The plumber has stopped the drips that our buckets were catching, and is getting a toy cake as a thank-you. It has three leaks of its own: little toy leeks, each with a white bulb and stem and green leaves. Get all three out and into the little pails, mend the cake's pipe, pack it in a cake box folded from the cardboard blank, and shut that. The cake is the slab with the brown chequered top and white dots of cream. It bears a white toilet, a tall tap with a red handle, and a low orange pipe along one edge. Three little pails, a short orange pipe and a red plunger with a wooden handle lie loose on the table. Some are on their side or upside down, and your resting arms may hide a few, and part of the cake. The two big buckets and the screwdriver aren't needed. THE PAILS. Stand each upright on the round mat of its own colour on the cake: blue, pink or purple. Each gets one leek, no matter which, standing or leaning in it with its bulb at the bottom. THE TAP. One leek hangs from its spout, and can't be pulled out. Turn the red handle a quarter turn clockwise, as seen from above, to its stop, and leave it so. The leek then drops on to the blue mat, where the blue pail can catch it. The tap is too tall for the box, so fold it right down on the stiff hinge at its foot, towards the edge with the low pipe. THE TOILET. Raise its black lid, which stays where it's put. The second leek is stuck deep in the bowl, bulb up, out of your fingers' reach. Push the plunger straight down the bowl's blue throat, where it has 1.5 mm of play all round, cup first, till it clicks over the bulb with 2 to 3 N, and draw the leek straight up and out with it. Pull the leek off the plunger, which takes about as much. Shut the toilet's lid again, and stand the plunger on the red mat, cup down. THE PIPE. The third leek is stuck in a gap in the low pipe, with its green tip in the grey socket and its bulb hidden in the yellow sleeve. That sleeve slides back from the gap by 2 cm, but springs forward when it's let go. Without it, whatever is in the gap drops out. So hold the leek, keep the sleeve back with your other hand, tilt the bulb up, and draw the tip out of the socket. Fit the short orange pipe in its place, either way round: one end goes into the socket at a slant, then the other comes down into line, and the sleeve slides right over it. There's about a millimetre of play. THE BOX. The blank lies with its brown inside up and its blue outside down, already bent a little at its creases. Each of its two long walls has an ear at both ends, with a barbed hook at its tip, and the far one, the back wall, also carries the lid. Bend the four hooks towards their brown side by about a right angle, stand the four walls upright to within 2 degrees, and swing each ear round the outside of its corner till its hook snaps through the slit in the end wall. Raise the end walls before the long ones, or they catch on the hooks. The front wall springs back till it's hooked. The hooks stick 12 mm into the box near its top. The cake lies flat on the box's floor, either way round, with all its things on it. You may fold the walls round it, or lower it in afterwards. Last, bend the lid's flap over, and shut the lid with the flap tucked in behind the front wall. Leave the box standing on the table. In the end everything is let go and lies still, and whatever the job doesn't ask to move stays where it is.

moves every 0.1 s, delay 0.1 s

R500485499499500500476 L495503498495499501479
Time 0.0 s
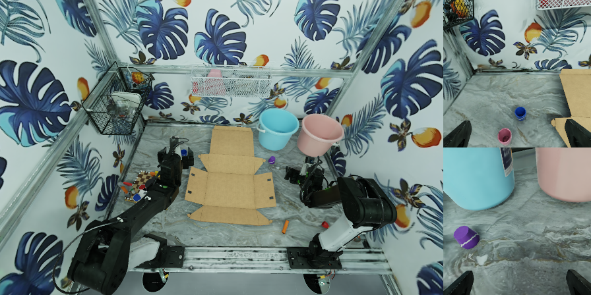C551 R598697381505544590598515487094 L451657380493520598600506506094

R500470499499499500476 L491506496489499502479
R500454499499499500488 L487507494485498502489
R500462502 L489499496489498501500
R499475493491496499500 L487502493486498500500
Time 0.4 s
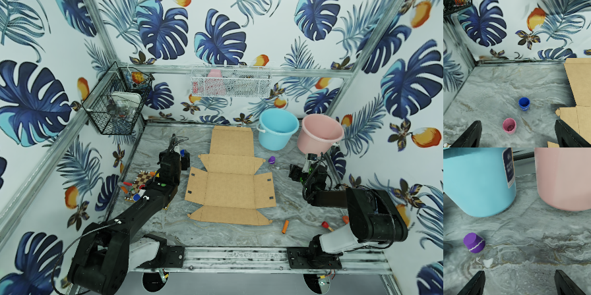C551 R598688381505543590598515487071 L449660379491529595599509507073

R497488482481493497500 L484508490480497501500
R497486476476490496500 L479511488475496500500
R496482474475488495500 L478511486473496499500
R494490470472487495500 L479518484471495497500
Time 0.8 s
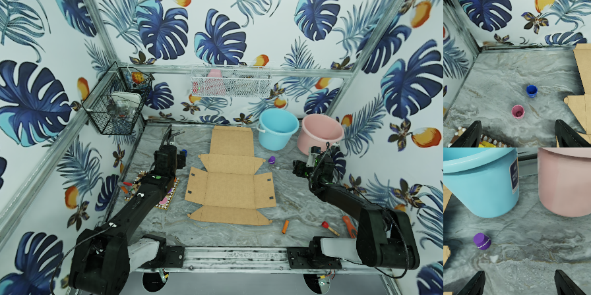C551 R598678379502552585599511490071 L444660378487545589599511509073

R493498465469486496500 L479524482468495496500
R492498463469486496500 L480527480467495495500
R493493462471486496500 L480524479468495495500
R493490462471486496500 L481521478469495494500
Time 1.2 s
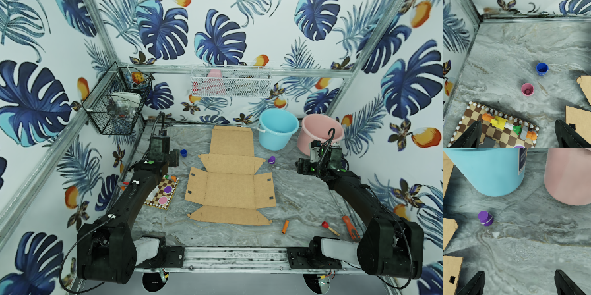C551 R597673373497571570600505500071 L437665375485568572599510511073

R494491461471486496500 L482519478470495494500
R494492461470486496500 L482518477470494493500
R494492459470486497500 L483517476470494493500
R494490459470486497500 L483516476470493492500
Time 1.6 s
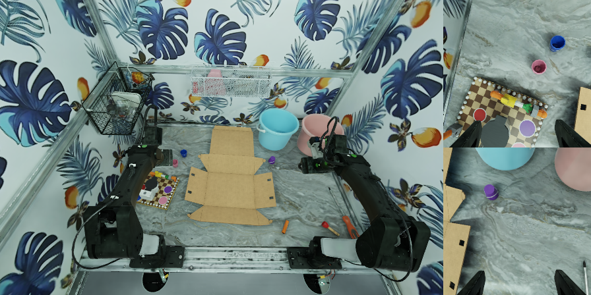C551 R596667365494588548599500513071 L429670371486587547598507516073

R495490460472487496500 L484515476471494491500
R496494466478490497500 L490511478478495493500
R497499473484493498500 L491510478479495493500
R497501480490495499500 L493507479481496493500
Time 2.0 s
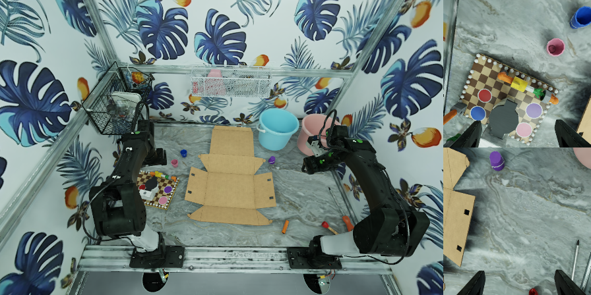C551 R596663359493595531598500520071 L425674368490595528598504521073

R497500488494496499500 L491506483482495492500
R497498493497497499500 L494505484486496494500
R498497495498497499500 L496504484487497495500
R498497496498497500500 L497502486487498495500
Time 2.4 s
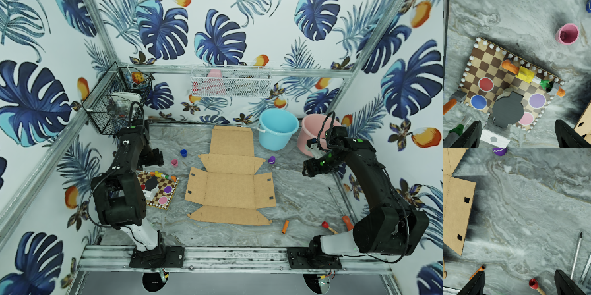C551 R596664356493596525598501522071 L422676365495599515597501526073

R498497496 L495502487487497494500
R498496496 L493504487487496494500
R498496497 L494504485486496494500
R498496497 L497502486489498495500
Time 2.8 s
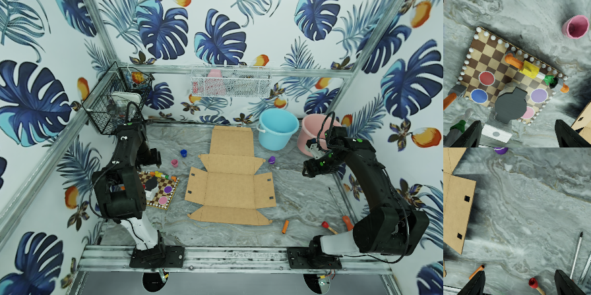C551 R596664356493597525597501523071 L421676363499600506596499529073

R498496497 L496504490491498496500
R498496497 L494507495494498498500
R498496498 L494507497495498498500
R498496498 L493507497495498498500
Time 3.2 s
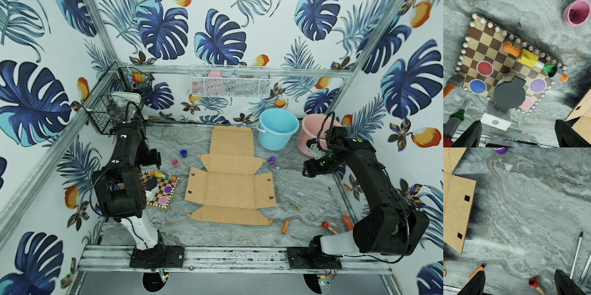C551 R596664355493597525597501523071 L421675362501600502596498528073

R498496498 L493507497495498498500
R498497497 L493508498495497499500
R498497497 L493508498496497499500
R498497498 L493508498496497499500
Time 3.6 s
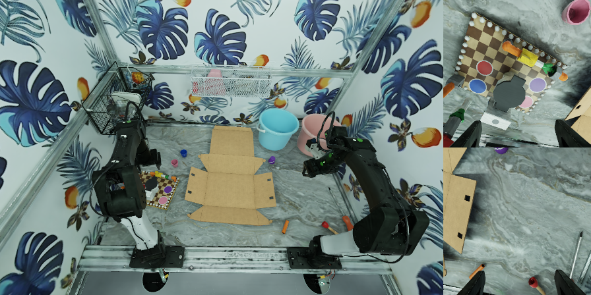C551 R596664355493597525597501523071 L421675361501600502596498528073

R499497498 L493508498496497499500
R499497498 L493508498496497499500
R498498498 L493508498496497499500
R498498498 L493508498496497499500
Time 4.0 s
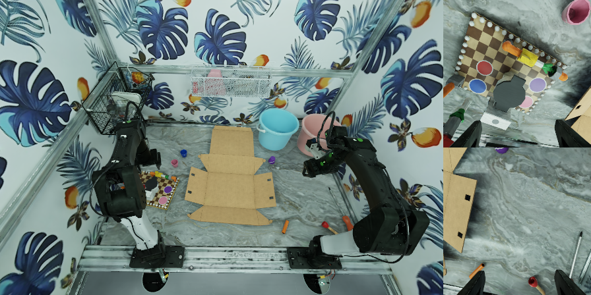C551 R596664355493597524597501523071 L421675361501600502596498528073

R499498498 L494507499496498499500
R499498498 L494508501497498499500
R498498498 L494508502
R498498498 L494509504
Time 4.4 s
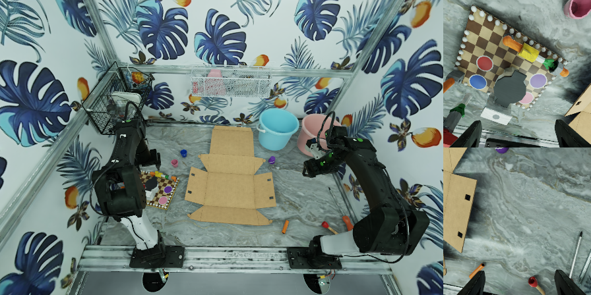C551 R596664355493597524597501523071 L422674360502600499596498528073

R498498498 L494509504
R498498498 L493509504
R498498499 L494509504
R499498499 L494510504
L494509505
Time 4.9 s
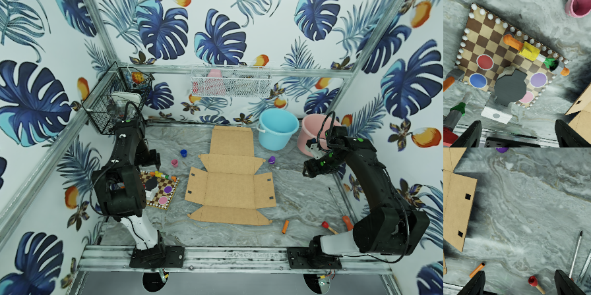C551 R596663355493597524597501524071 L421674359502600498596498529073

L495509507
L495509507
L495510507
L495510507
L495509507
L495509507
L495509507
L495509507
L495509507
L495509507
L495507507
L496507506
L494520506
L491534505
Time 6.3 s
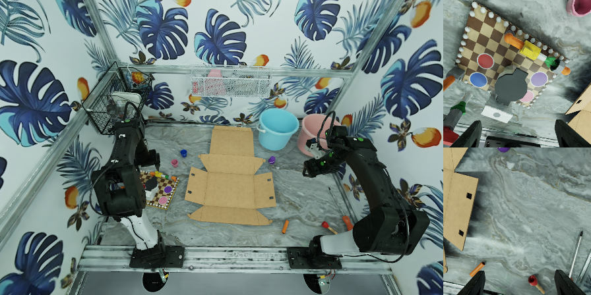C551 R596663355493597524597501524071 L421674359502600498596498529073

L500500500500500500500
L500500500500500500500
L508488504
L516484507503506501500
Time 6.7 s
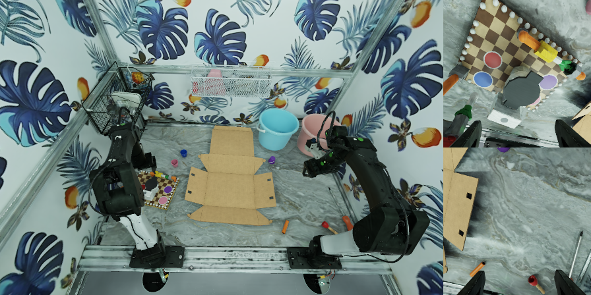C551 R596663355493597524597501524071 L415679356504600494593498537073

L521480508505508502500
L520482511508508502500
L520483511508508502500
L519483510508508502500
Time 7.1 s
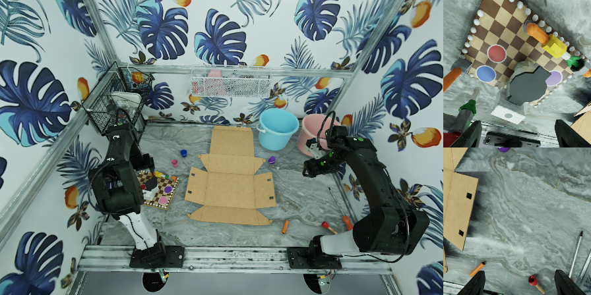C551 R596663355493597524597501524071 L415678355505599491593498538073

L519483509508508502500
L519483508508508502500
L519483507508508502500
L519483506508508502500
L519484505508508502500
L519484504508508502500
L519483504508508502500
L520482503507508502500
L520482502507508502500
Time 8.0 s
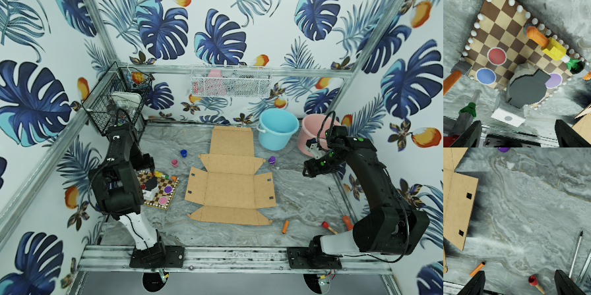C551 R596663355493597524597501524071 L415679356505600493593498537073

L520482502507508502500
L520482502507508502500
L520482501506508502500
L520481501506508502500
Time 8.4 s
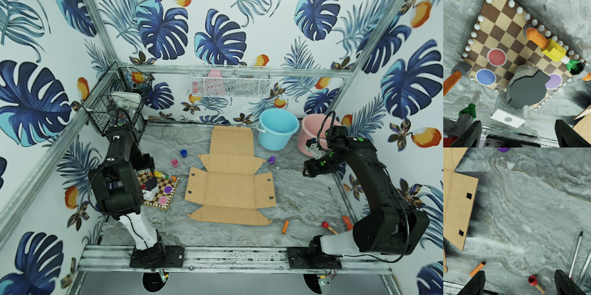C551 R596663355493597524597501524071 L416679356504600494593498537073

L518482500505507502500
L515483499505506502500
L515483499505506502500
L515483499505506501500
L515483499505506501500
L515483499505506502500
L515483499505506502500
L515483499505506502500
L515483499505506502500
L515483499505506502500
L515483499505506502500
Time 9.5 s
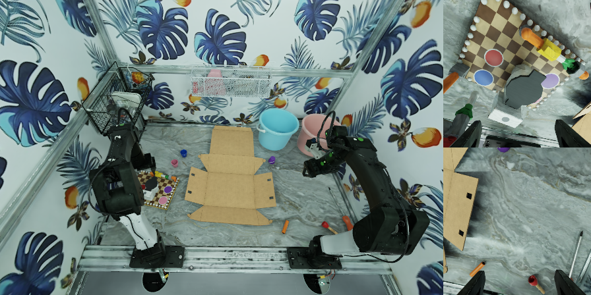C551 R596663355493597524597501524071 L417679357504600494594498535073

L512484498504505501500
L504488497503502501500
L499491494
L499491493
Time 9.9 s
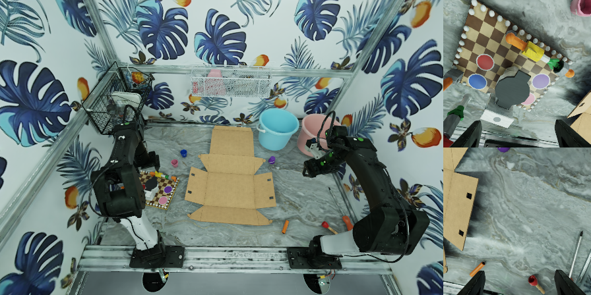C551 R596663355493597524597501524071 L420677359503600498595497530073

L499491492
L495496490507499502500
L491501487515498505500
L489508490517499506500
L487509499519498506500
L485514512516498506500
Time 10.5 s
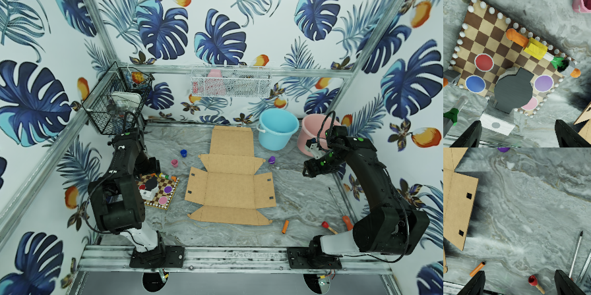C551 R596663355493597524597501524071 L420681356500599512595497530073

L486520516512499505500
L488521515508499504500
L489522512505499503500
L491525503501499502500
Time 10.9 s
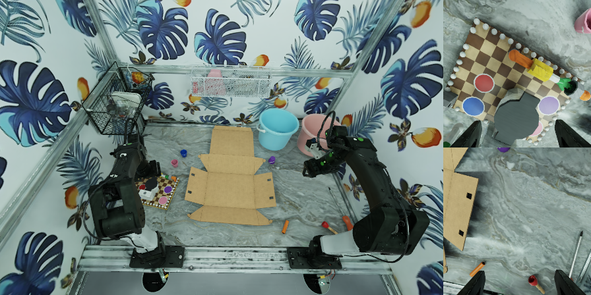C551 R596663355493597524597501524071 L418689361497598522596497529073

L493525496498499501500
L494515493498498501500
L495510490495498500500
L496508487493498500500
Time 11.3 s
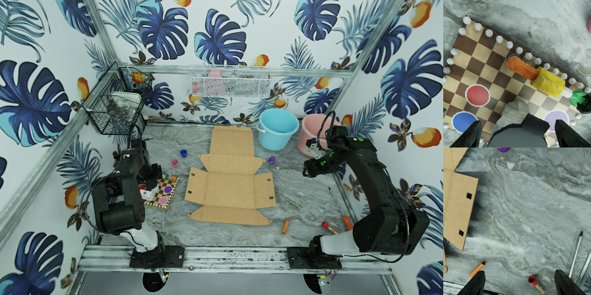C551 R596663355493597524597501524071 L418696361497598521596497529073

L496507485493498499500
L497505482490498499500
L498502480489498498500
L498502478487498498500
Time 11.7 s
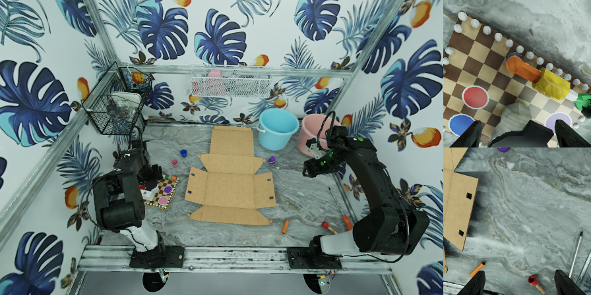C551 R596663355493597524597501524071 L418698360498598518596497529073

L499499479487498498500
L498497479487498498500
L499496479487498497500
L499496480489498498500
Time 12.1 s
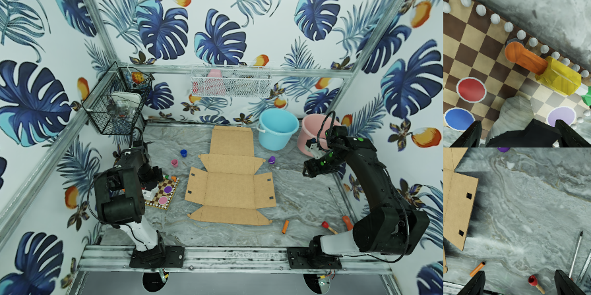C551 R596663355493597524597501524071 L419700357500600508595497530073

L498496483491499498500
L497495485493499499500
L497495487494499499500
L497494488495498499500
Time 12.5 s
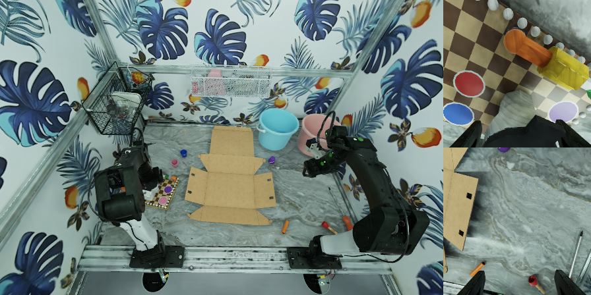C551 R596663355493597524597501524071 L419700356501600505596497529073

L497494489495498499500
L497494489495498500500
L497494489496498500500
L497495489496498500500
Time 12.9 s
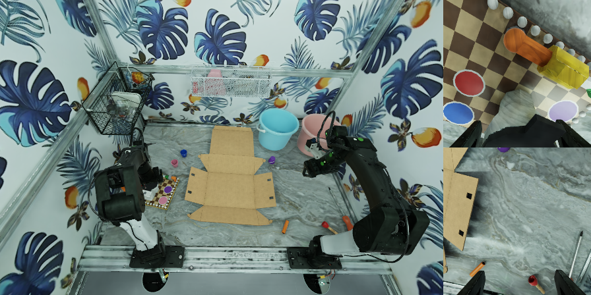C551 R596663355493597524597501524071 L419700356502600504596497529073

L497495489496498500500
L497495489495498500500
L497495489495498500500
L497495489495498500500
L497495489496498500500
L497495489496498500500
L497495490496498500500
L496495490496498500500
L496495491497498500500
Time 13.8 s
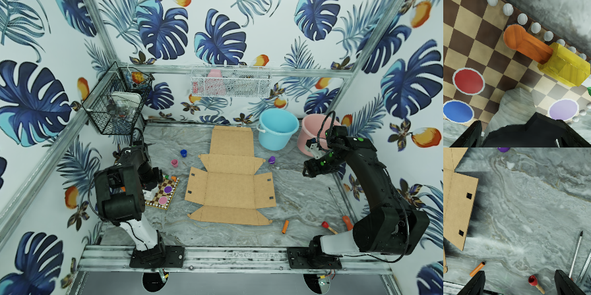C551 R596663355493597524597501524071 L420700355502600503596497529073

L496495491497499500500
L497495491497499500500
L497495492497499500500
L497495492497499500500
L497495492497499500500
L497496492497499500500
L497496492497499500500
